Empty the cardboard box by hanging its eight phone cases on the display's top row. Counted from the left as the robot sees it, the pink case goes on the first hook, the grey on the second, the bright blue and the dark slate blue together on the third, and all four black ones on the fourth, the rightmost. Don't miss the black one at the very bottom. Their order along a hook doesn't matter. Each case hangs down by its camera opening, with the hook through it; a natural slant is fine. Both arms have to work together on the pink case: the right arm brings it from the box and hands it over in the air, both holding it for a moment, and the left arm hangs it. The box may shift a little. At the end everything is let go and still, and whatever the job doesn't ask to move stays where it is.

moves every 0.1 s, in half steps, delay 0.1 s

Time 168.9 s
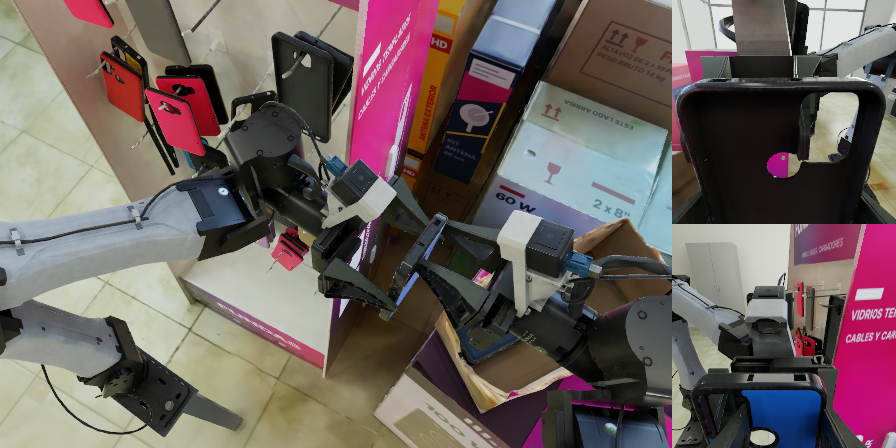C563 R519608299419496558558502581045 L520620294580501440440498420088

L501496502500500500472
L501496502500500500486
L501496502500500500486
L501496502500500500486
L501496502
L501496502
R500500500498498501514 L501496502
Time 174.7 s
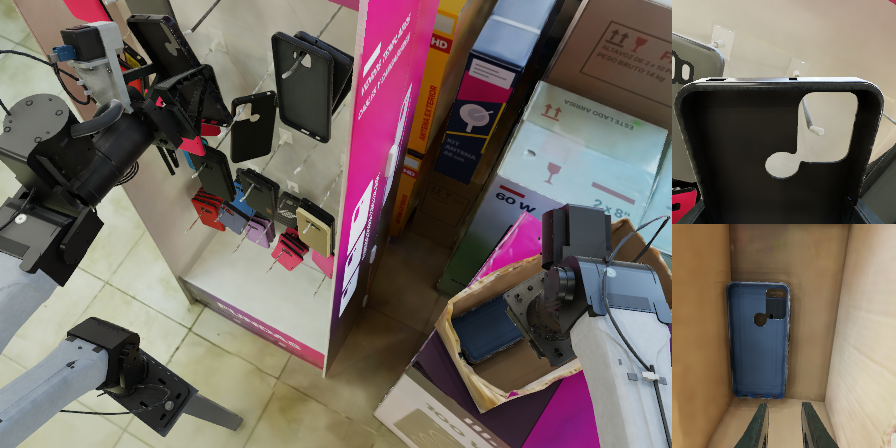C563 R566672293514598511547503412024 L454616360549503587581463455075

R514518506491508500500 L498486496
R514514506493508499500 L498486496
R514508506497506499500 L498486496
R512504505 L496486497
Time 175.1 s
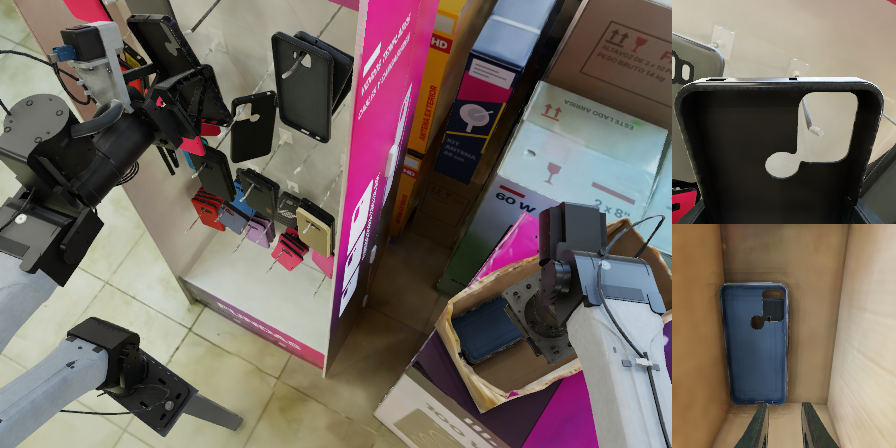C563 R567674294514599509545501411024 L454615360549503587581463455075

R513502503 L497490499
R511502504 L499494498
R511502504 L499496498
R511502504 L499496498
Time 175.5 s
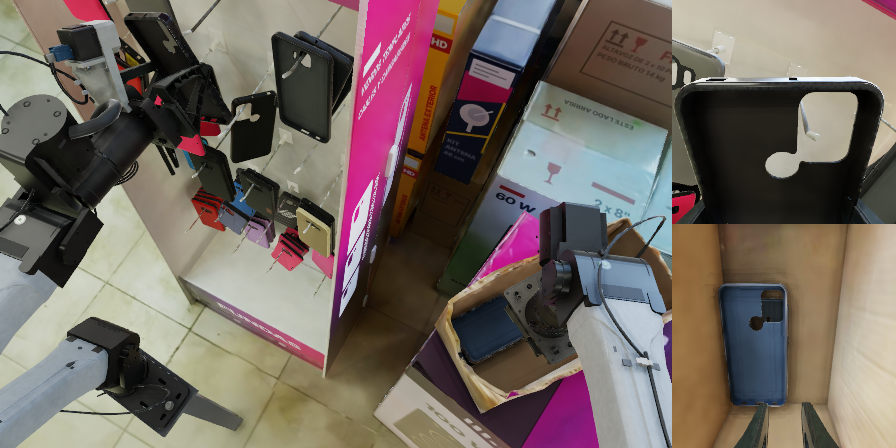C563 R567674294514599508544501410024 L454614360549502587581463455075

R511502504 L499496498
R511502504 L500496500
R509502504 L500496500
R505502502
R504500500
